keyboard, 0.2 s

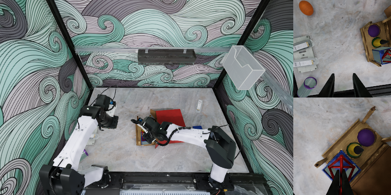R -2 790 364, -38 87 32, 64 0 76, 5. L -198 683 382, 5 94 34, 99 0 -15, 34. Camera 884, 0 76 65, 100 0 0

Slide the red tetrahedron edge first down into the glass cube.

R> f11 x5
